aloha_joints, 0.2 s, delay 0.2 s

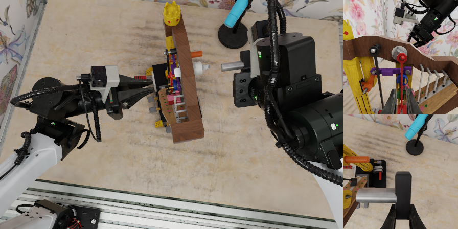R joints 28 96 106 -63 10 9, 387 -131 294, 61 12 -78, 25 -97 5, 18. L joints -13 84 43 47 58 -6, 338 79 286, 33 -94 6, -94 -33 0, 14. Camera 159 1 764, 25 4 -97, 13 -99 -1
[-0.222, 1.462, 0.756, 0.820, 1.006, -0.098, 0.15, 0.486, 1.674, 1.856, -1.098, 0.177, 0.157, 0.19]

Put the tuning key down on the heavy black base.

[-0.222, 1.462, 0.756, 0.820, 1.006, -0.098, 0.15, 0.454, 1.772, 1.763, -1.077, 0.150, 0.316, 0.04]
